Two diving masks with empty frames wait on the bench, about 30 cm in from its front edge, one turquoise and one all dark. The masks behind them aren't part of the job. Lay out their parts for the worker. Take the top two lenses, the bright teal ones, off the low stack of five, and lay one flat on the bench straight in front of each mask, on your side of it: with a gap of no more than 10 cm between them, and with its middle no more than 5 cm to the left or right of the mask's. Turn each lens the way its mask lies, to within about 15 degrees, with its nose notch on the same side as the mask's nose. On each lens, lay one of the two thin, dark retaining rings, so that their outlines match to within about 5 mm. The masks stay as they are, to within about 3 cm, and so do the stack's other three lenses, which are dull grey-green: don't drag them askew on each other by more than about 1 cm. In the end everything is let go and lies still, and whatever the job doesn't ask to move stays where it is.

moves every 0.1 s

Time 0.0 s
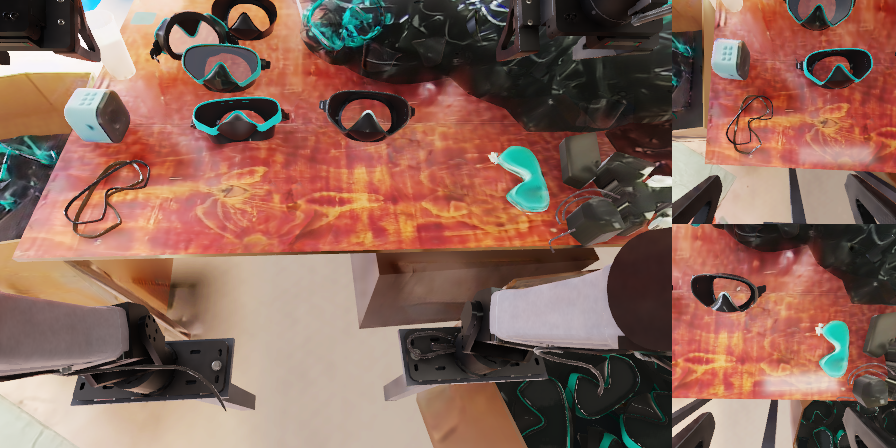C559 R565562348496587548600501507092 L428563340495588548600501510092

R504507500
R509513501499501501500
R515523501497502501500
R520526503497503501500
R520529504495502502500
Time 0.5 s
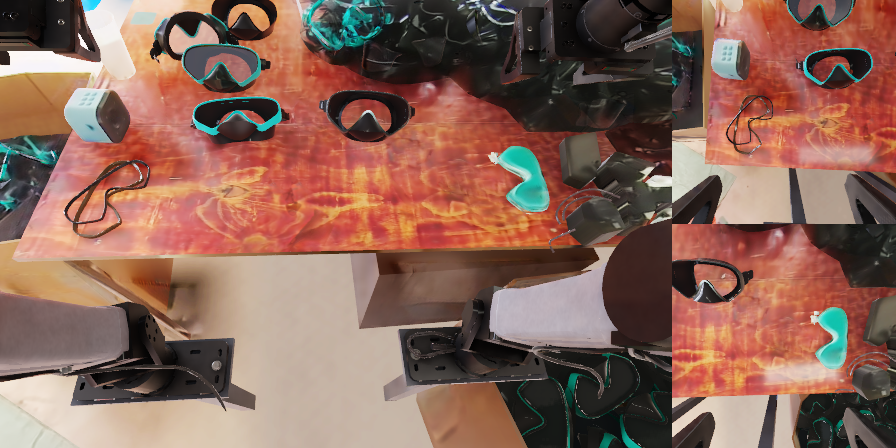C559 R571571347498591542600501502092 L428563340495588548600501510092

R520530505493501502500
R520532506491500502500
R519536506488500502500
R519538504487500502500
R520538503486501501500
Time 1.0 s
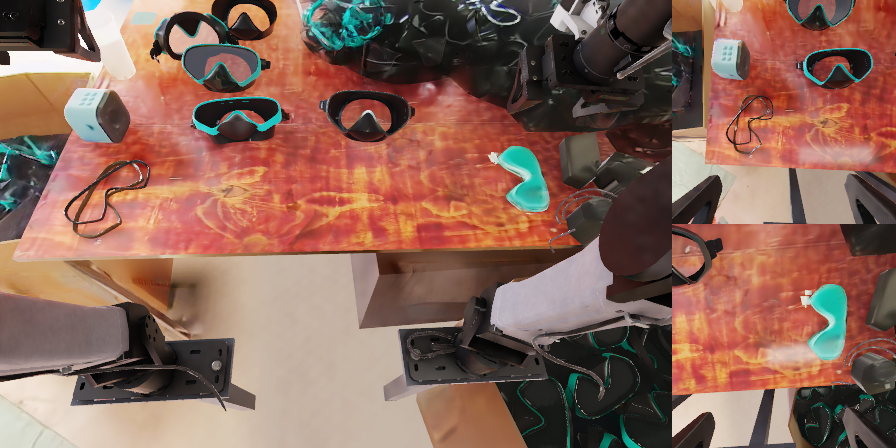C559 R578583349498596529600503498092 L428563340495588548600501510092

R522538501485502500500
R523538500485502499500
R524539498485502498500
R524540497485503498500
R524540497487503498500
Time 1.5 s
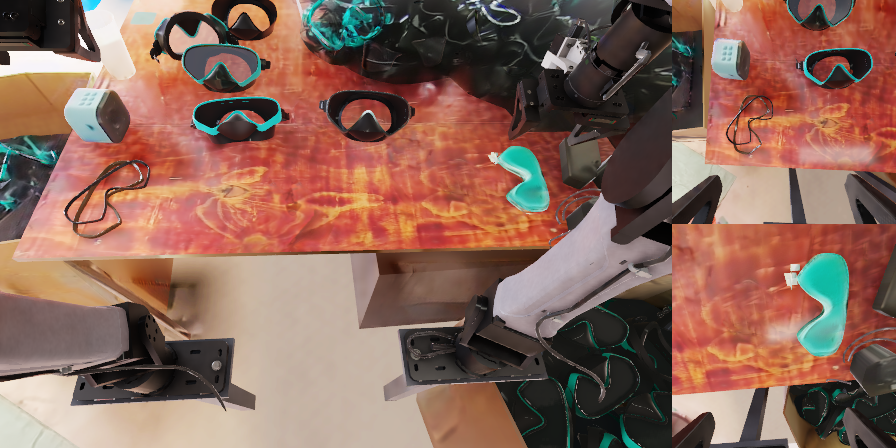C559 R586599350497599511600504494092 L428563340495588548600501510092

R524541497488503498500
R523541496490502498500
R522541497492502499500
R515528497495501499500
R514526497496501499500
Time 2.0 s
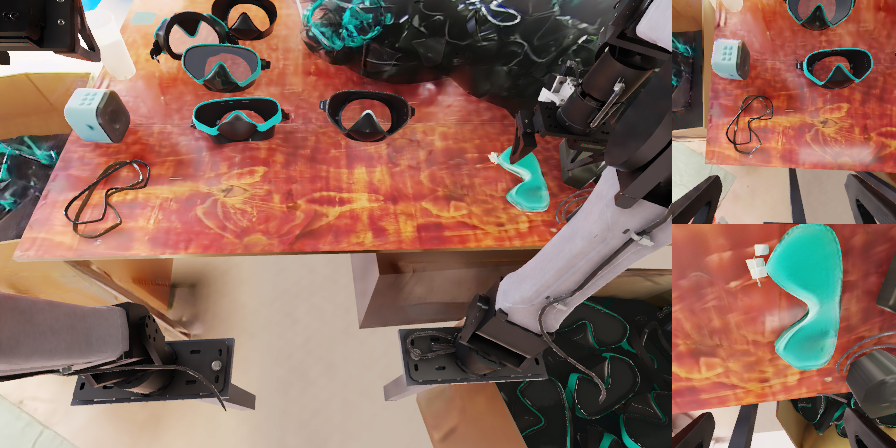C559 R595614351499600501599501489092 L428563340495588548600501510092

R512524497
R512527496497501500500
R509522495497501500500
R507519496
R506516497
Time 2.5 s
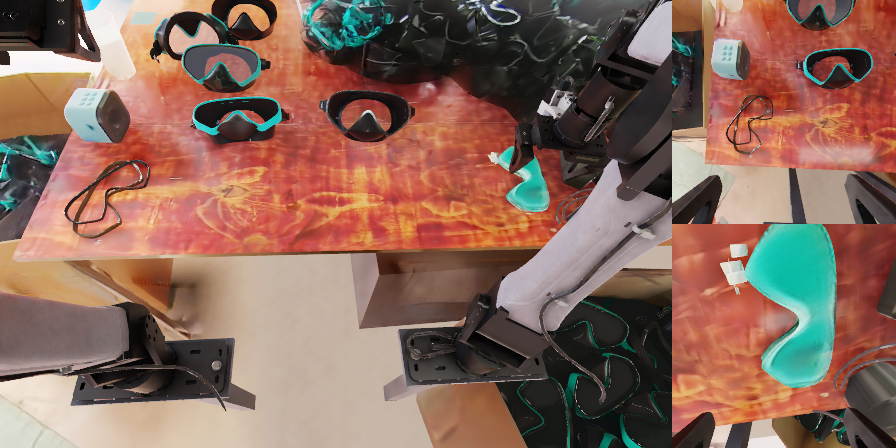C559 R598621351500600501599500487092 L428563340495588548600501510092

R505517496497499501500
R505517494496500501500
R504516493496500501500
R503514493496500501500
R503514493496499501500
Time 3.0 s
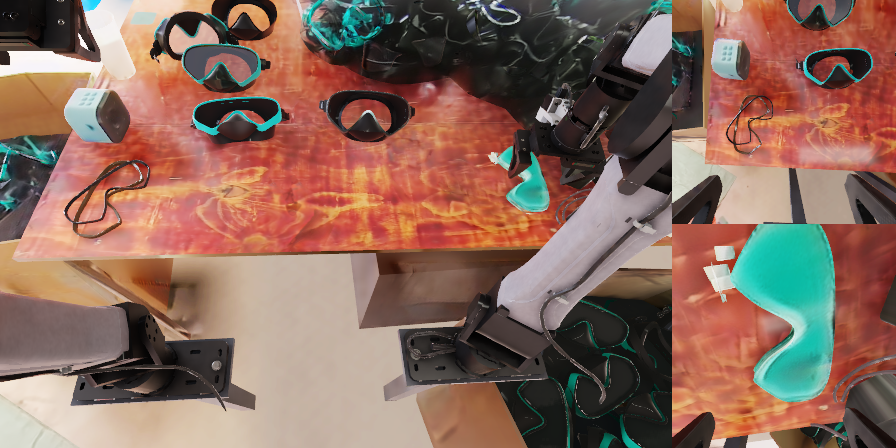C559 R600625352500600502599500487092 L428563340495588548600501510092

R503514493496499501500
R502512492496500501500
R501509492496500501500
R501507492496500501500
R500506491496500501500
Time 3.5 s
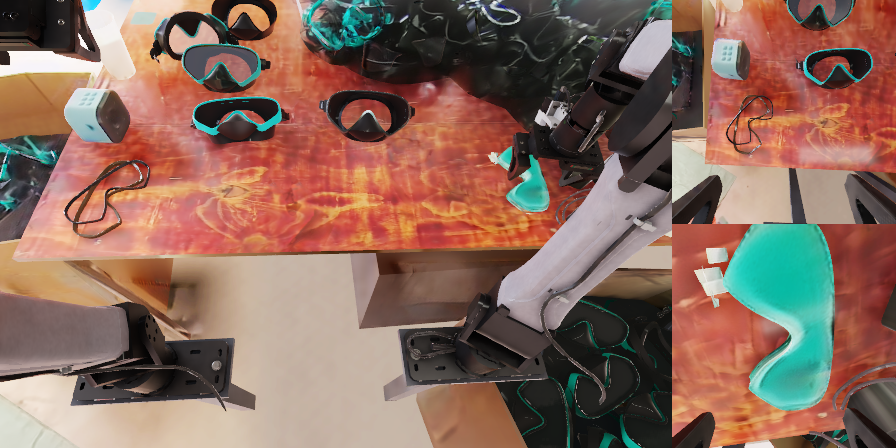C559 R600627353501600502599500487092 L428563340495588548600501510092

R500506491496500501500
R500506491496500502500
R500505492496500501500
R499503493497499501500
R498501495
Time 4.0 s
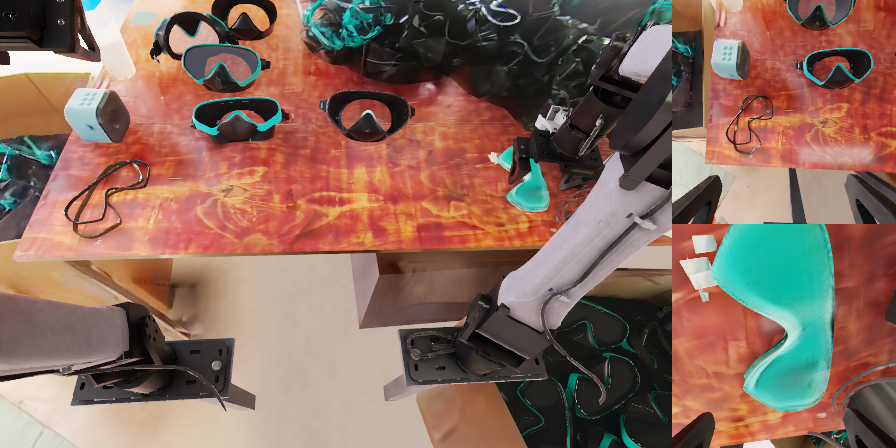C559 R601629351500600500599500486092 L428563340495588548600501510092

R497500496
R498499497
R498499497
R498499498
hold
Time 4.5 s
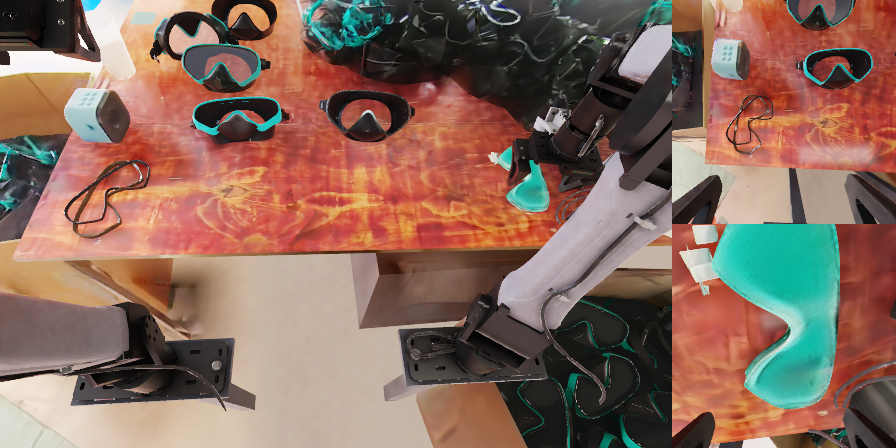C559 R601629350500600499599500487092 L428563340495588548600501510092

hold
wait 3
R501505501
R502511501
R503511501
R505513503
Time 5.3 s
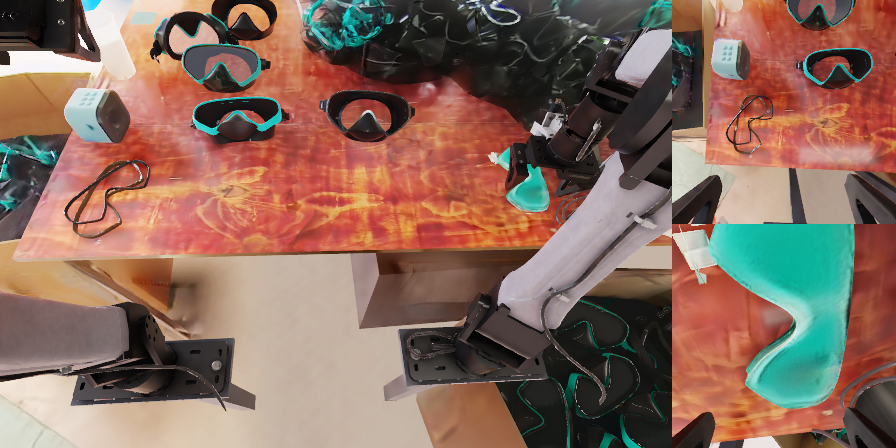C559 R600631349498600497599501488092 L428563340495588548600501510092

R507512506
R507513507503500498500
R507512507503500498500
R506511507503500498500
R506511507503500498500
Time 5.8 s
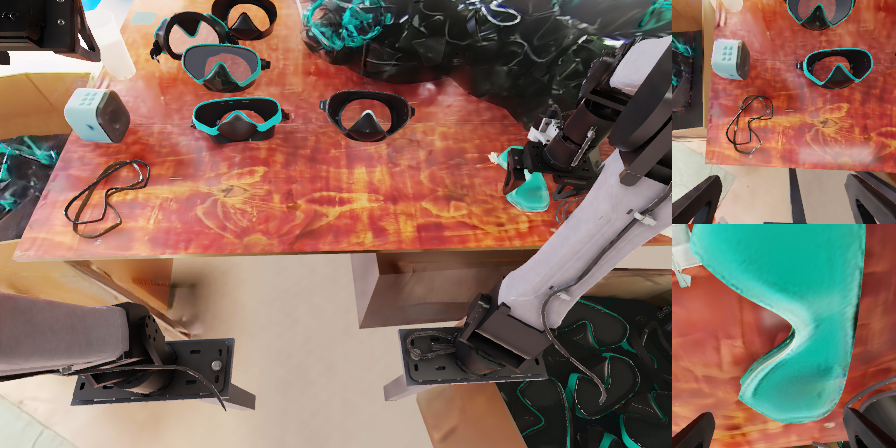C559 R600634349499600497599501488092 L428563340495588548600501510092

R506510506503501499500
R505509506
R505508506
R505506506
R504505506
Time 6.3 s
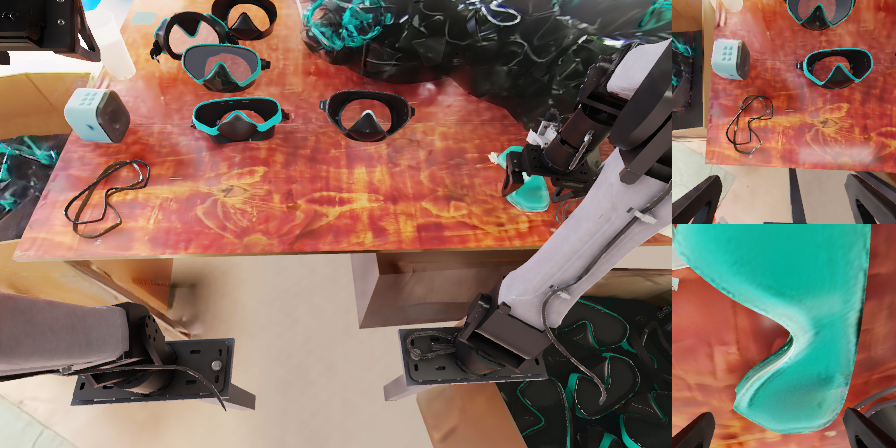C559 R601636349499600497599501487092 L428563340495588548600501510092

R504504505
R504504505
R504504505
R503504505
R502502503
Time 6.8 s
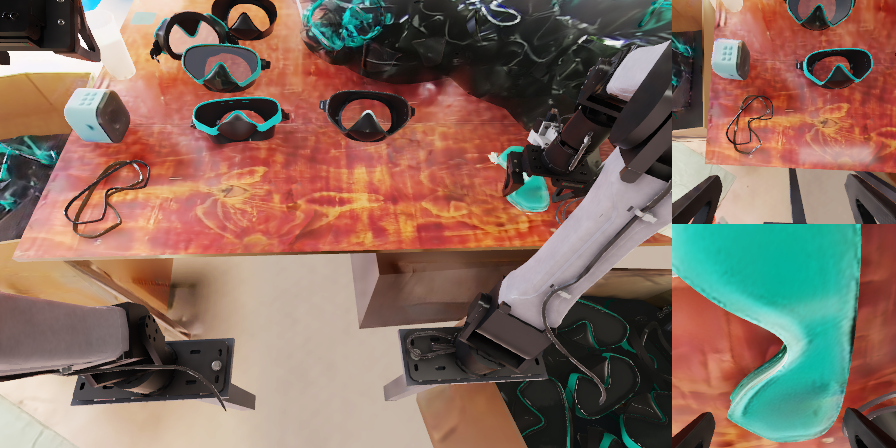C559 R602637350500600498599500487092 L428563340495588548600501510092

R501501502
hold
hold
hold
hold
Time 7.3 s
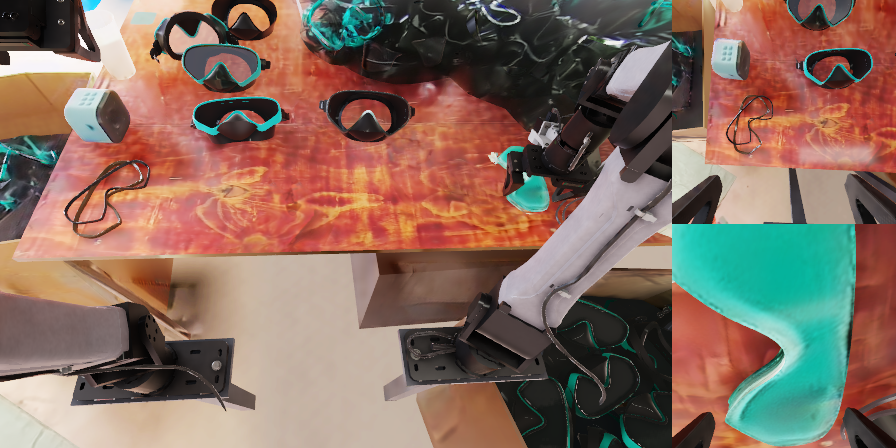C559 R602637350500600499599500487092 L428563340495588548600501510092

R499500500499500500475
R499500500499500500475
R500500500500500500486
R499500500500500500491
R499500500500500500491
R499500500500500500491
R499496500
R499492500
R499483500
R499474500
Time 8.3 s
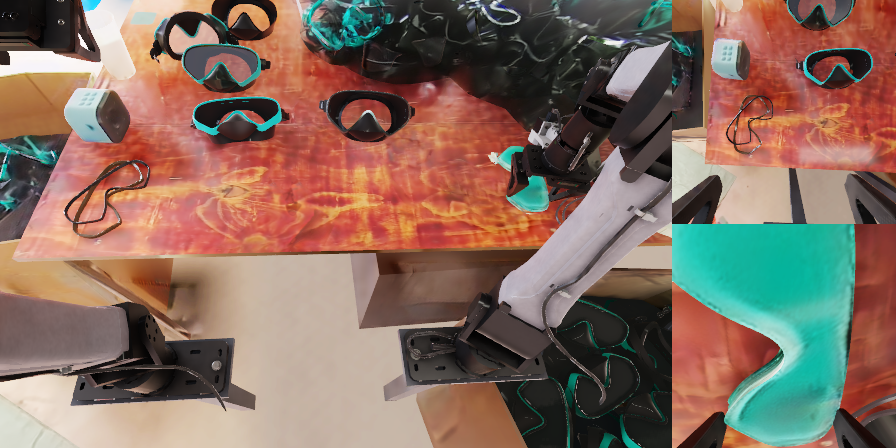C559 R602637350500600498599500487076 L428563340495588548600501510092

R500474500
R501477502
R501480503
R501482503
R502482504503500498490
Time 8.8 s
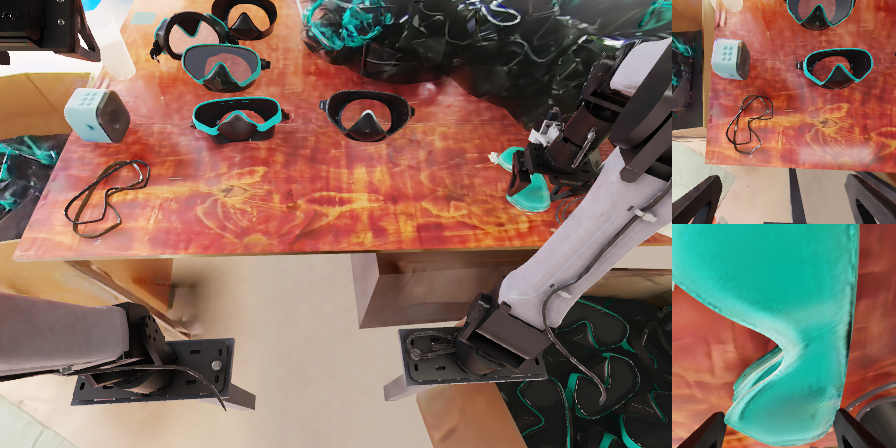C559 R601635349498600496599501487076 L428563340495588548600501510092

R503482505503500498490
R503483505503500498490
R502486505503500498490
R500492502
hold
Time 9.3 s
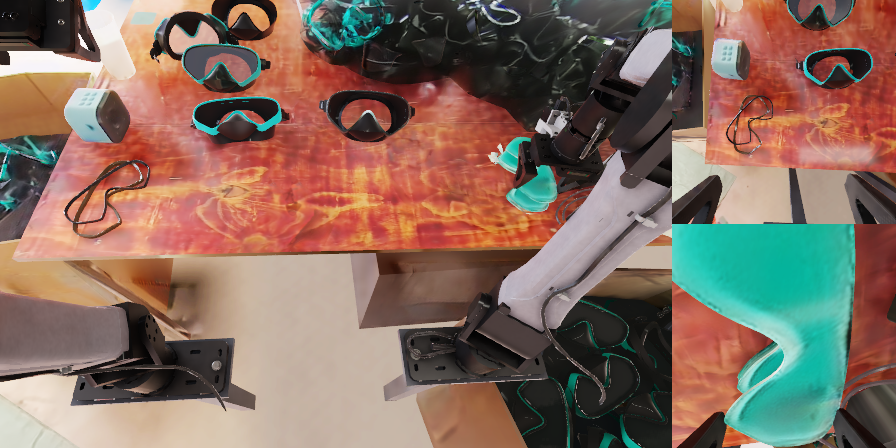C559 R602630350500600499599500487076 L428563340495588548600501510092

hold
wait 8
R494498498500497500490
R487494495500495500490
R476489490500490500490
R465485485500486500490
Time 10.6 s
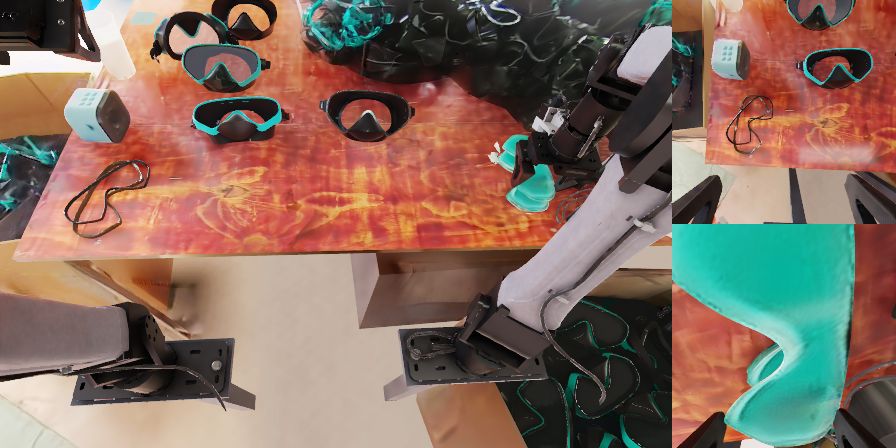C559 R599628350501600500600499491076 L428563340495588548600501510092

R458487482499483500490
R456492480498481501490
R455499480497481501490
R455503480496481501490
R456503481497481501490
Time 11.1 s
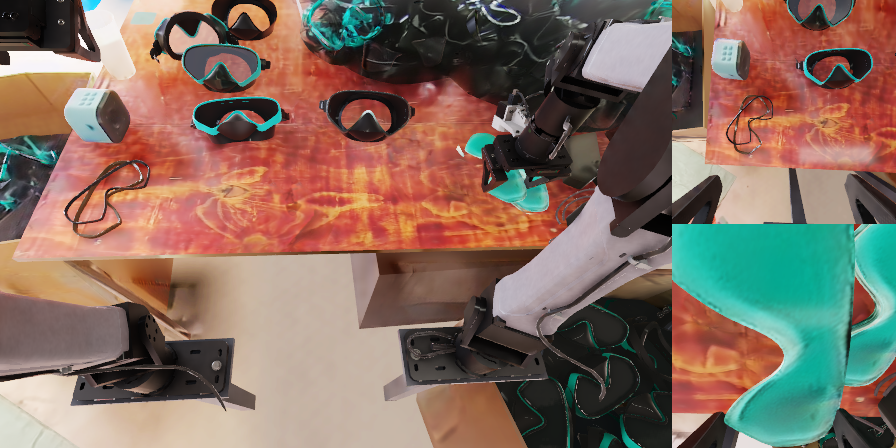C559 R583624346501600501599499511076 L428563340495588548600501510092

R457503482497481501490
R457502483498481500490
R457503484498481500490
R457503484498481500490
R458503485497482500490
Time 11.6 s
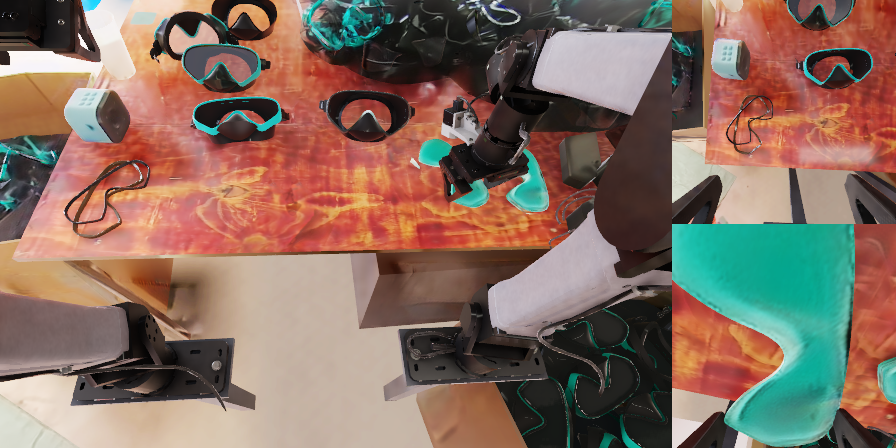C559 R565624342501600501593499536076 L428563340495588548600501510092

R459503486497483500490
R459504486497483500490
R459504486497484500490
R459504486497484500490
R460504488498484499490
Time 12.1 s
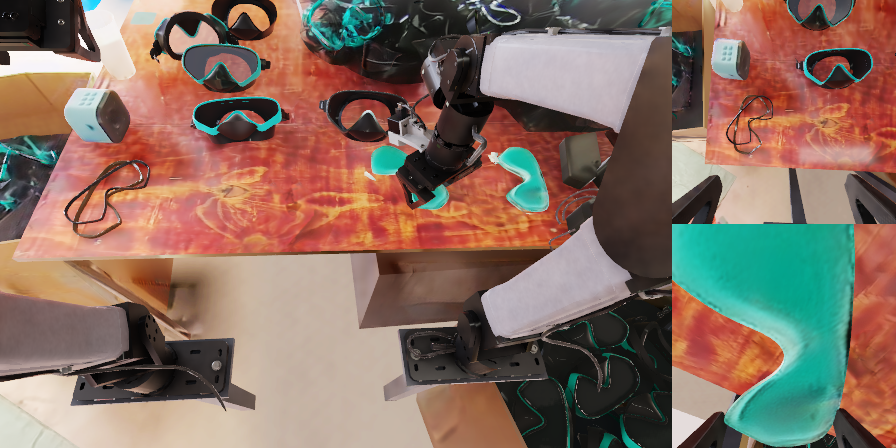C559 R545624340500600501579499561076 L428563340495588548600501510092

R460503490498485499490
R460503493498485499490
R460503498498485499490
R459504502498485499490
R459504502497485499490
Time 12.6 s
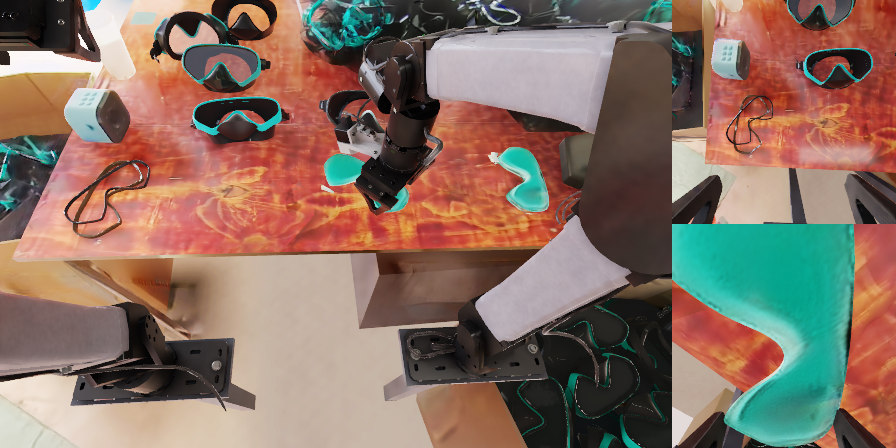C559 R528623338500600501562499578076 L428563340495588548600501510092

R459505502497484499490
R459505502497484499490
R459505502498483498490
R459505503498482498490
R459505504498481498490
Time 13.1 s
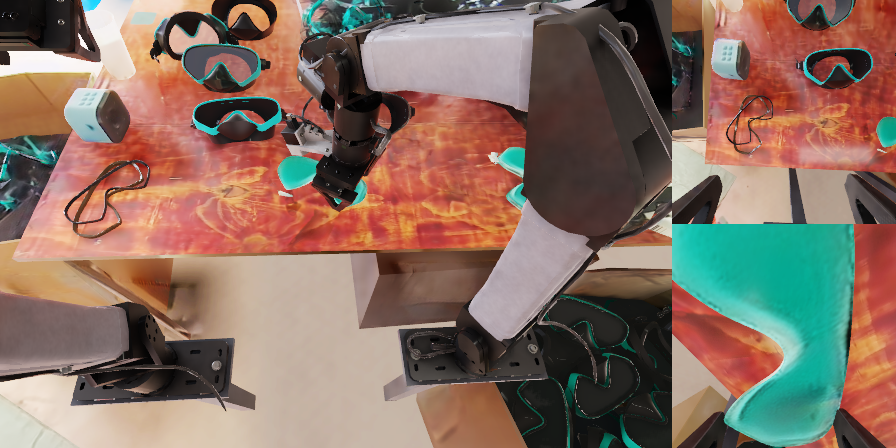C559 R510623340499600502545499590076 L428563340495588548600501510092

R460506505497481498490
R461507505497480497490
R461508504497480497490
R462509504497480496490
R462511505497480496490
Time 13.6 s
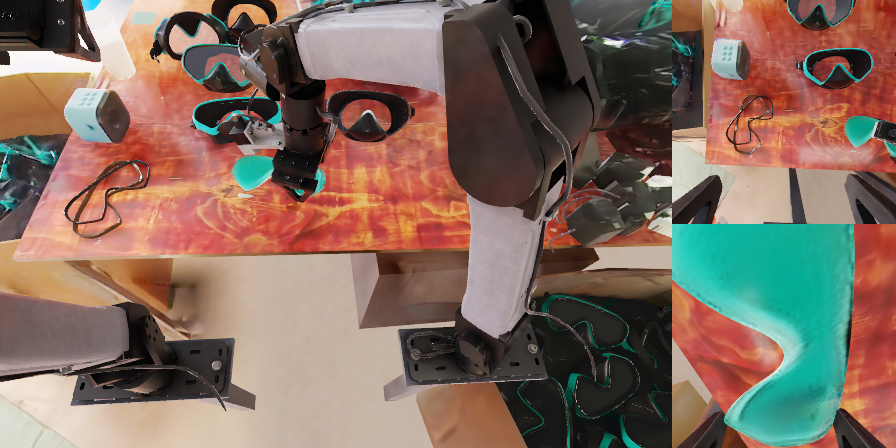C559 R492622344499600503523498597076 L428563340495588548600501510092

R464518506497481496490
R467524505497481496490
R472530504497483496490
R476531504497485496490
R481528503497488496490
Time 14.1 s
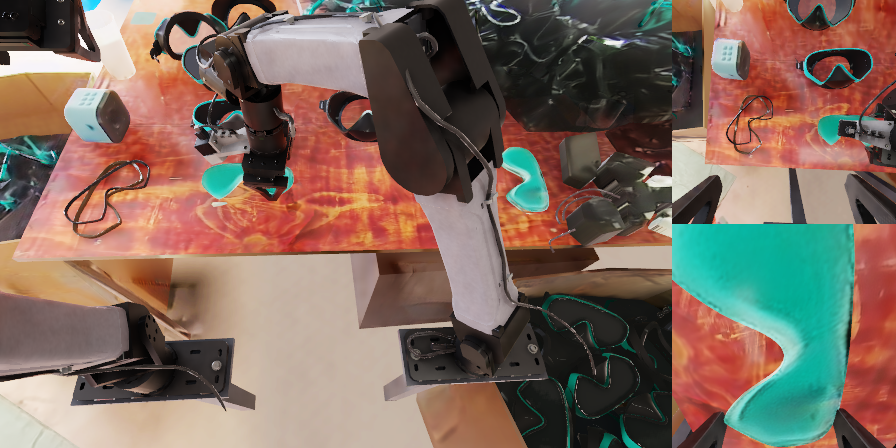C559 R479629348499600502504498600076 L428563340495588548600501510092

R484526502498491497490
R487523501498493497490
R489522500498495497490
R490522501498496497490
R492521500498496497490
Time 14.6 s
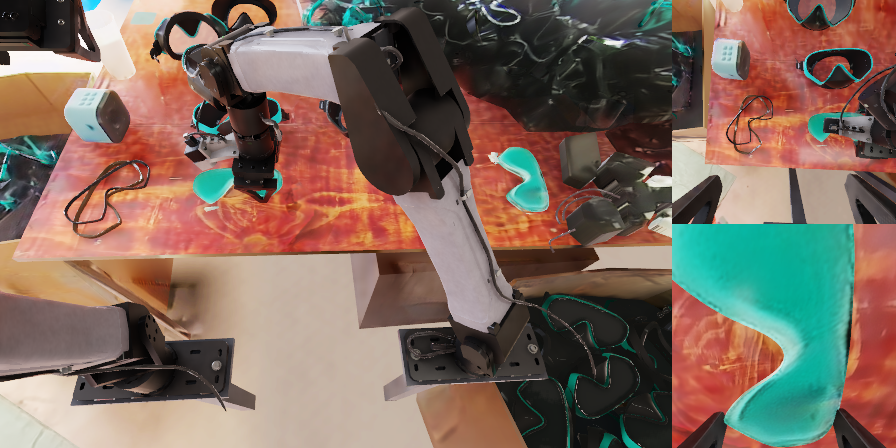C559 R474633350500600502500498600076 L428563340495588548600501510092

R494520499498496497490
R496518498498497497490
R497518497498497498490
R498519497498497498490
R498520498498497498490
R498521498498497498490
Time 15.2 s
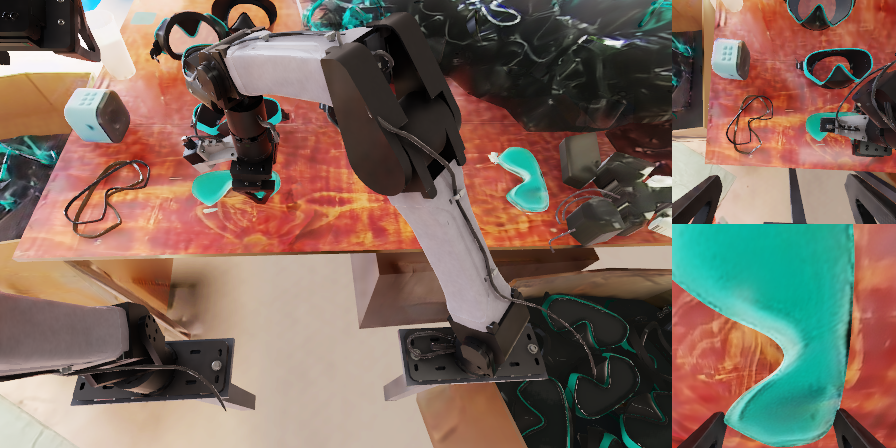C559 R473635350500600501499499600076 L428563340495588548600501510092

R498521498498497498490
R498519498498498498490
R498518498499498498490
R498517498499498498490
R498517498499498498490
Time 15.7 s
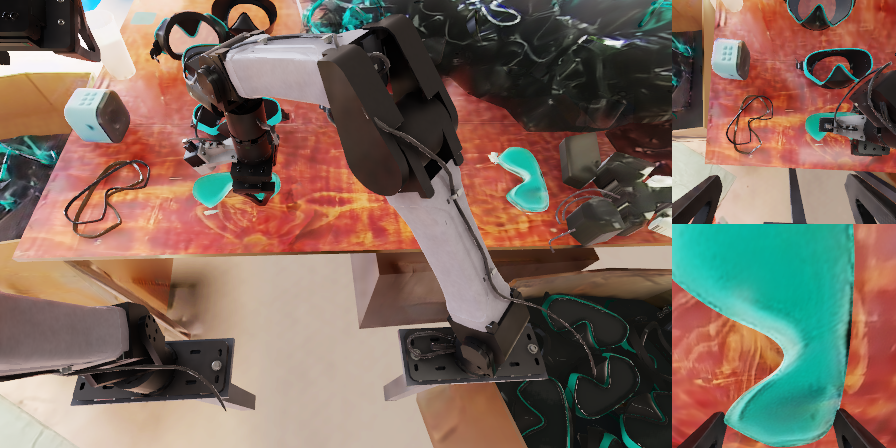C559 R473636350500600501498499600076 L428563340495588548600501510092

R499515498499498498490
R499510498
R499503499
hold
hold
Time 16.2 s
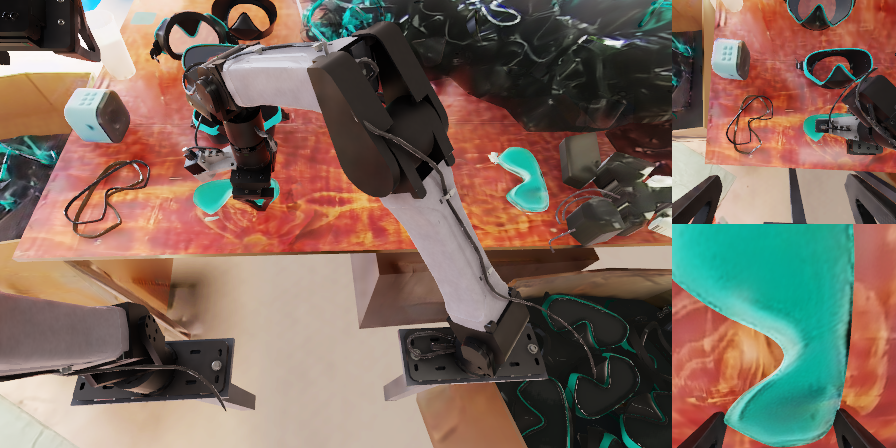C559 R472640350502600500496500600076 L428563340495588548600501510092

hold
hold
R501500500499500500517
R501500500499500500517
R501500500499500500512
hold
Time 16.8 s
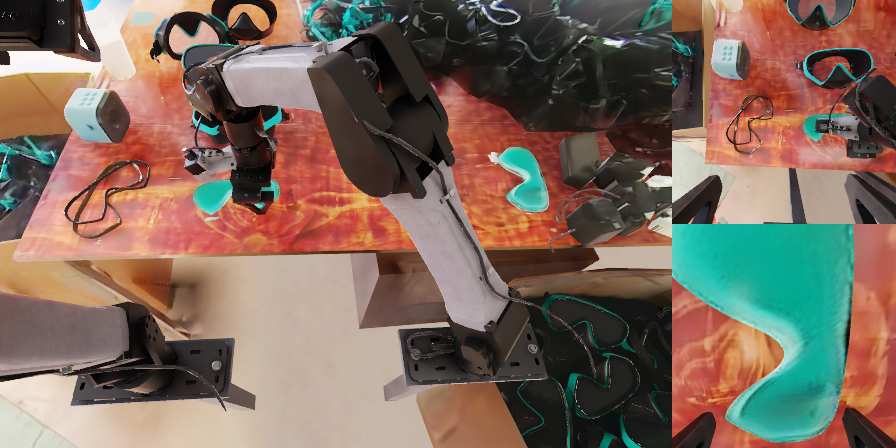C559 R472640350502600500496500600091 L428563340495588548600501510092

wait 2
R502495500
R502491499
R503483498
R504475497
R506468495
R509462493
R516464494501503501500
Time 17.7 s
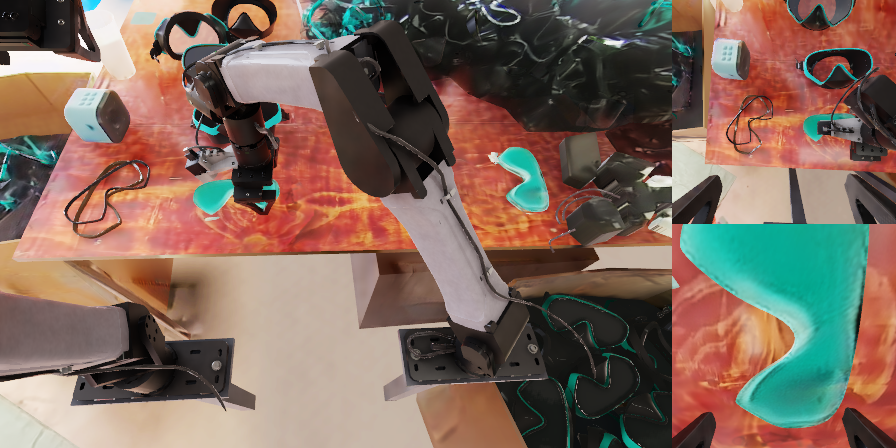C559 R474637348504600498496502600091 L428563340495588548600501510092

R521466497502507503500
R533473498502512502500
R542481501502517502500
R545485505503521503500
R542485508504522504500
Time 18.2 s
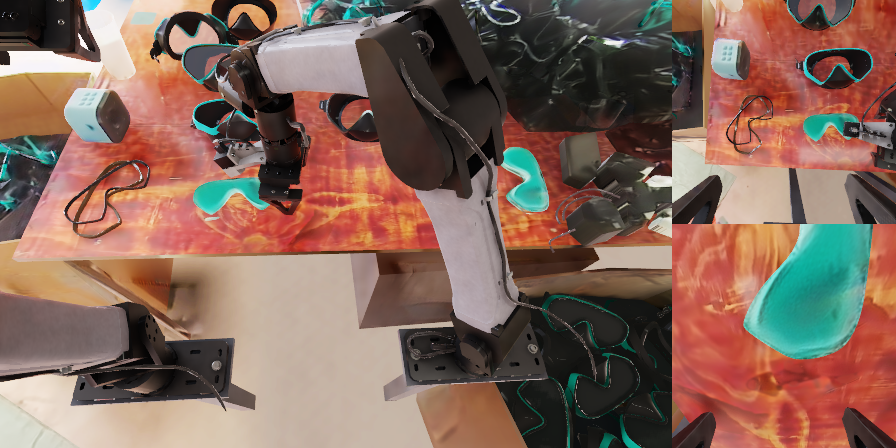C559 R489633346506600495510504599091 L428563340495588548600501510092

R539484509505522504500
R538484509506522505500
R539486507506522504500
R541486507506522504500
R540486508506522504500
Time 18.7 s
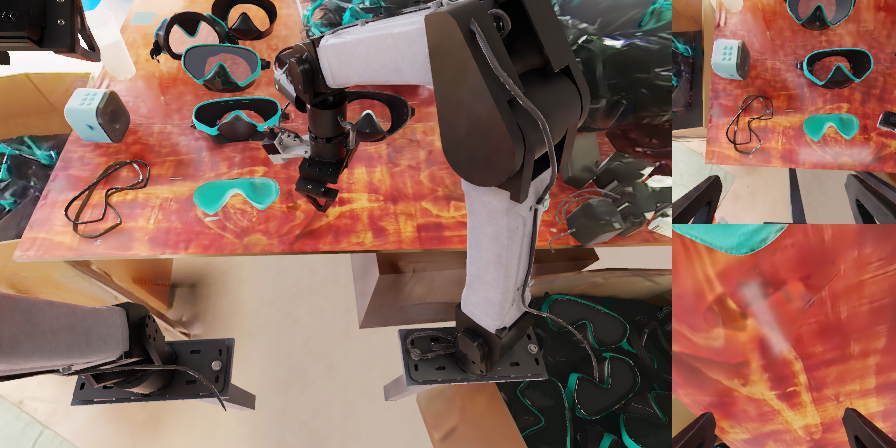C559 R506632347505600495534503594091 L428563340495588548600501510092

R541487507505522503500
R541488507505522503500
R541489506505522502500
R542490505505522502500 L494509501499502501488
R542490505505522502500 L487517501498504502488
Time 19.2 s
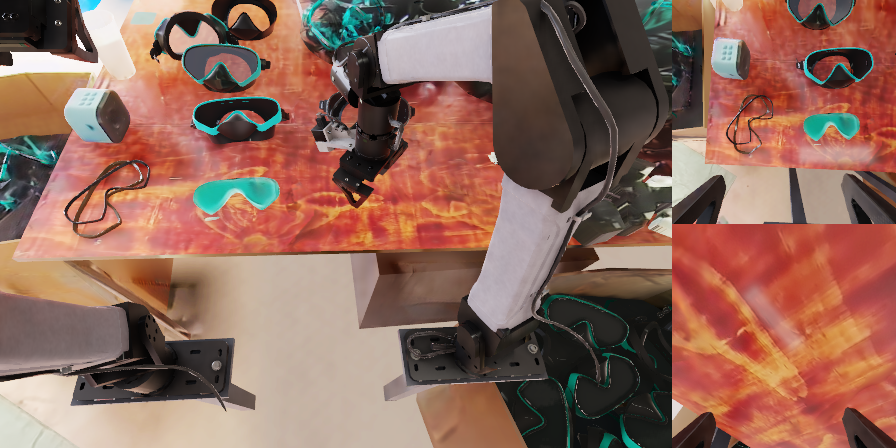C559 R524631348503600494558503582091 L427564339494588547600501510084

R543490505505521502500 L480528502496507504493
R543490504505521502500 L476532505495511504500
R543490504505521502500 L476533508494514504500
R543491503505521501500 L475535510492515504500
R542491504505521501500 L476538510489516503500
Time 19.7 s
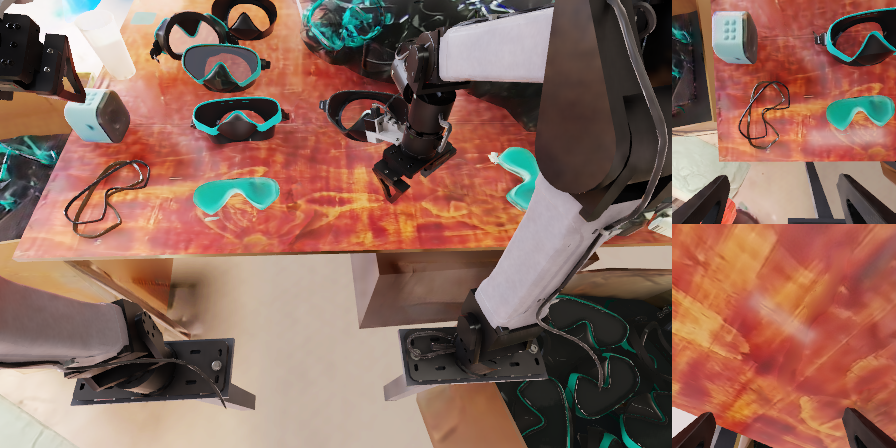C559 R542631349502600494577502564091 L417578339494593536600506501080

R542492503505520501500 L477538508488516502500
R543492503505520500500 L476539506487516502500
R543492502505520500500 L476540503486515501500
R543492502505520500500 L476541502485515501500
R543492502505520500500 L475541500484515501500
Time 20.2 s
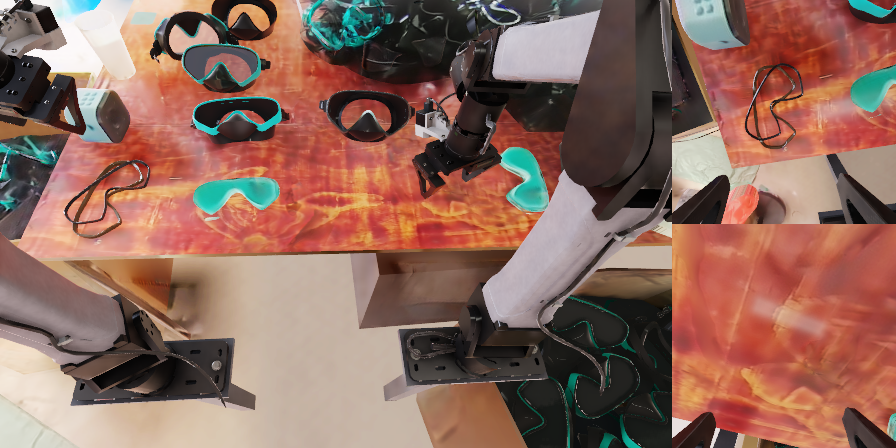C559 R558631350501600495589502545091 L409591341498598522599505486080

R543492502504520500500 L474541500485514502500
R543492502504520499500 L474538500487514502500
R543492504504520499500 L473537501489514502500
R544492505504520499500 L473537501490514501500
R545493508504520499500 L474538501492513501500
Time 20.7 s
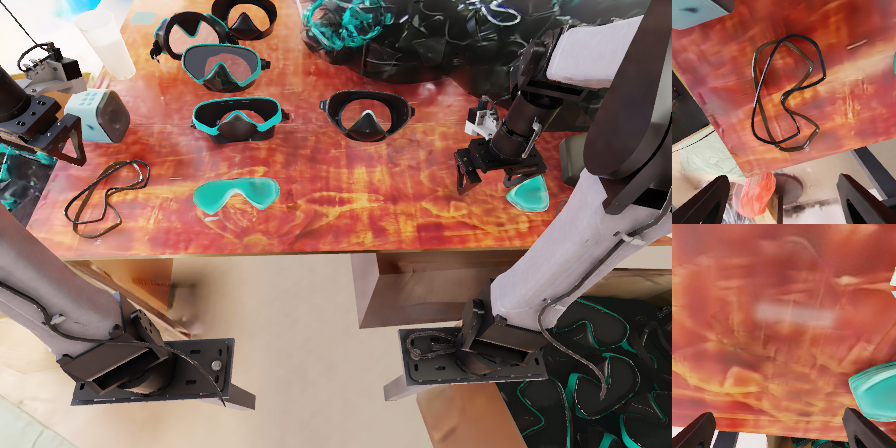C559 R576630349500600496598501521091 L400608342501600504596500472080

R545495507503521499500 L474538501494513501500
R530497505502515499500 L482525500496510501500
R527498504501513499500 L485526499497509501500
R525498504501512499500 L488528497497508500500
R527499504501513500500 L489531496497507499500
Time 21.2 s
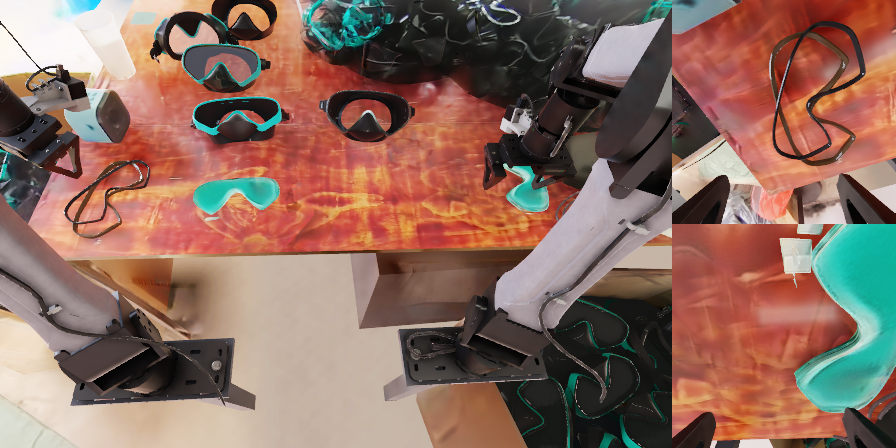C559 R590630351500600497600500501091 L392619344498600503592503461080

R521498501501511500500 L492526494496505498500
R517497501501508500500 L494523494496504498500
R514497502501506499500 L496520494497504499500
R515497503501506499500 L497521493496503498500
R515497501501506500500 L498521492496503498500
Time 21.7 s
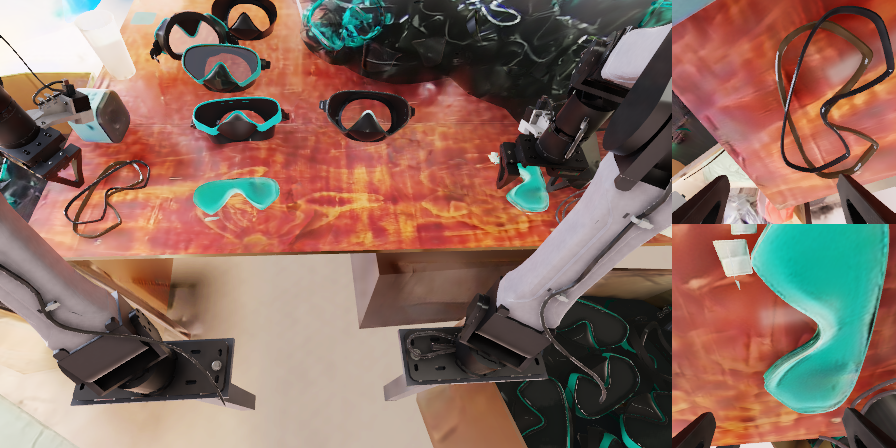C559 R597631351499600498600500494091 L389624345498600503591503458080

R514497502501505500500 L497520493496502498500
R513497502501504500500 L498519492496502498500
R512497501501504500500 L498518492496502498500
R511497500500504500500 L499519491495502498500
R509497500 L500516491495502497500
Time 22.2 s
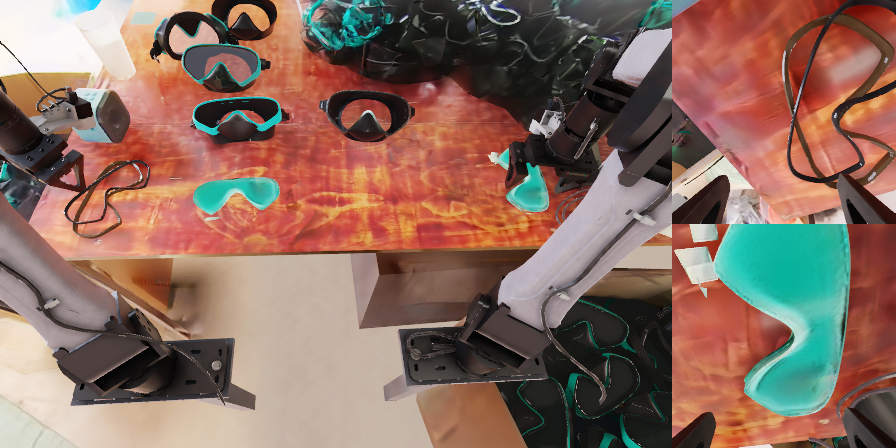C559 R601631351500600498599500489091 L388628345498600503590504457080

R506497501 L501514491495502497500
R503497499 L502511490496501497500
R502496499 L503509491496501498500
R502496499 L503509491496501497500
R502496499 L503508491496501497500
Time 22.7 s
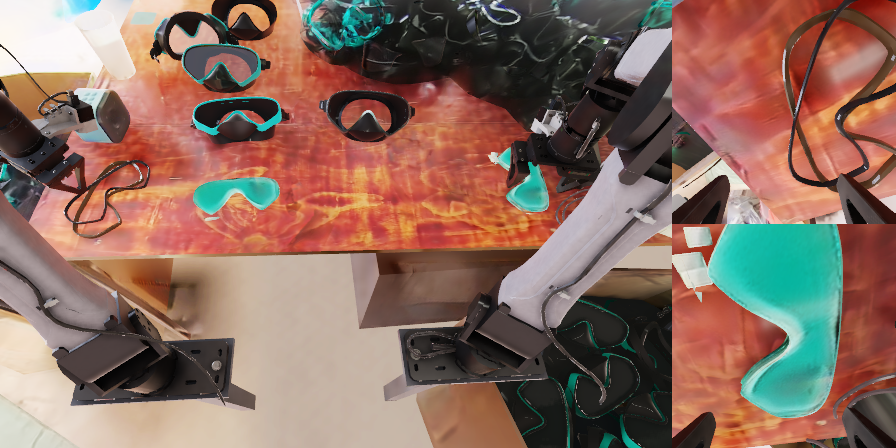C559 R601631351500600498599500489091 L387629345498600503590503456080

R502497499 L503507491496501498500
R501498499 L504506492496501498500
L504504494497501498500
L502502496
L502500497
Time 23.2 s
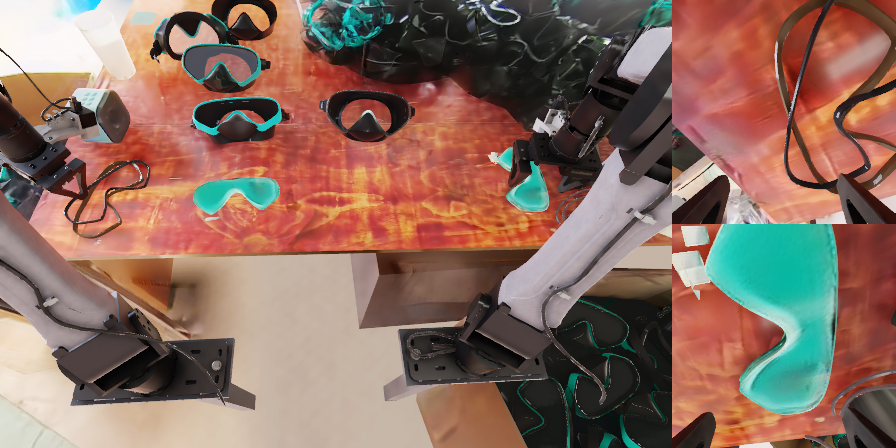C559 R602630351499600498599500488091 L387631344499600501589501455080

L502499497
L502499498
L501499498
hold
hold
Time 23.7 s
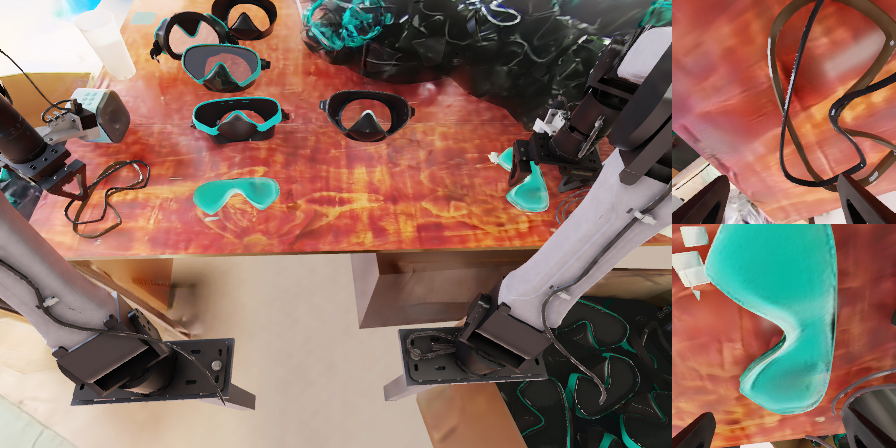C559 R602630351499600498599500488091 L388631343500600499589500455080

hold
hold
hold
R500505500 L499504501501498501460
R500509499 L498508501501497501460
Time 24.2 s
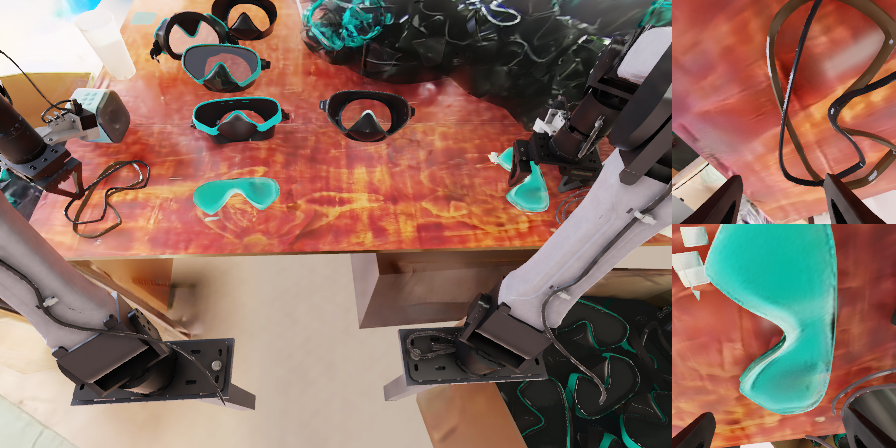C559 R602630351499600498599500488091 L388631343500600499589499455051

R500510499 L498508501501497501460
R500513499501500499500 L498512501501497501477
R500516498 L496513502502496501486
R499518497 L495514503502496502500
R500515498 L495511504503496502500
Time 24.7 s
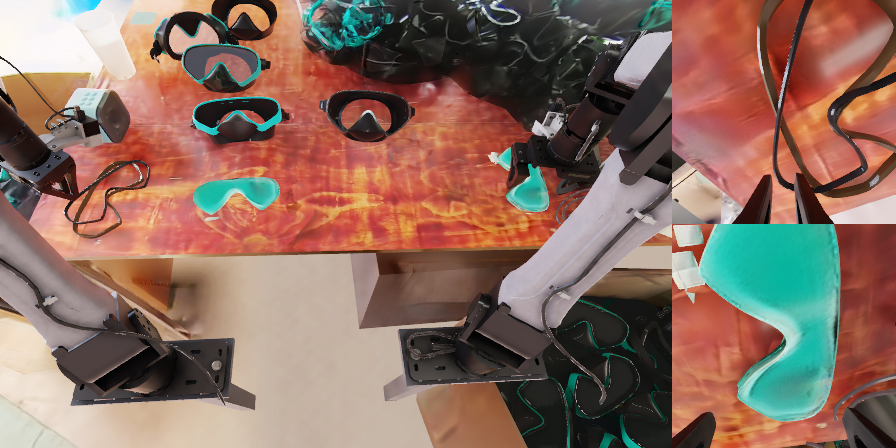C559 R602632351500600499599500488091 L388634341502600497590497456018

R500516499 L495510505503497502500
R500518498 L496511506503497502500
R499517497 L496510506503497502500
R499516497 L497510505503497502500
R499514497 L497508505503497502500
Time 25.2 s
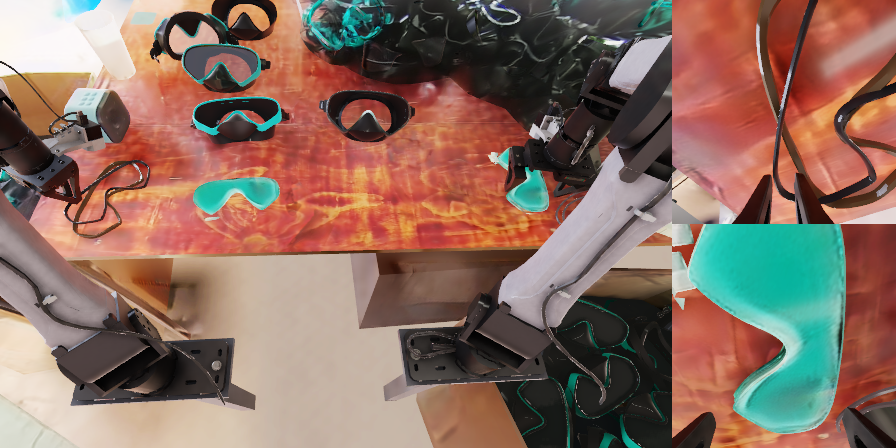C559 R602634352500600499599500488091 L388637341502600497590497457018

R499512497 L496506505503497502500
R499511497 L496505506503498502500
R499511497 L497505505503497502500
R499511497 L497505505502498502500
R499510497 L497504505502498502500
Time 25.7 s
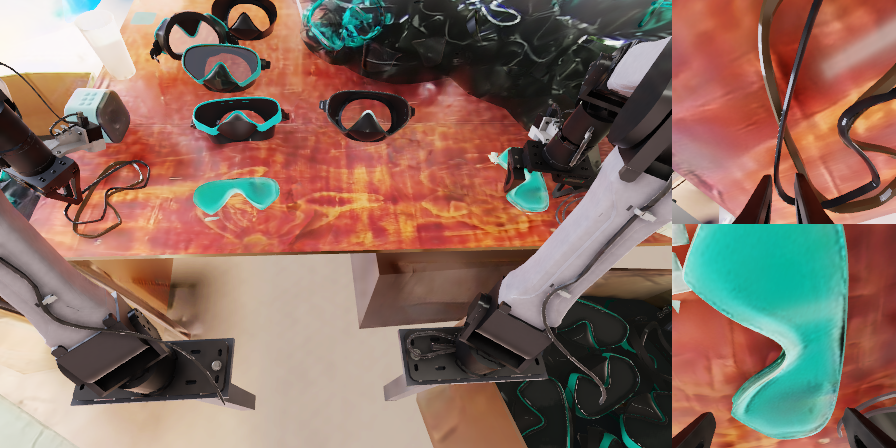C559 R602635352500600499599500488091 L388637341501600498590498457018

R499508497 L497503505502498502500
R500505498 L498502504
L499501502
hold
hold
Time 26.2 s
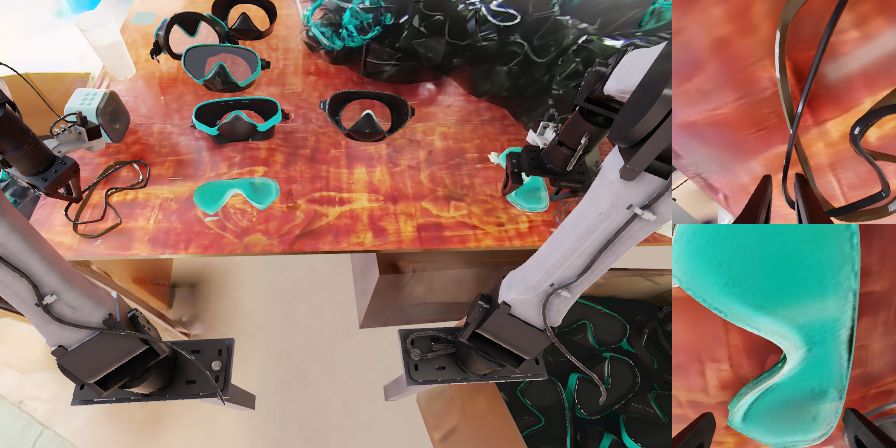C559 R602638351500600499599500487091 L387638342500600500591500459018

hold
hold
R499500499500500500475 L501500500500500500482
R499500499500500500475 L501500499500500500482
R499499500500500500487 L501500500500500500495
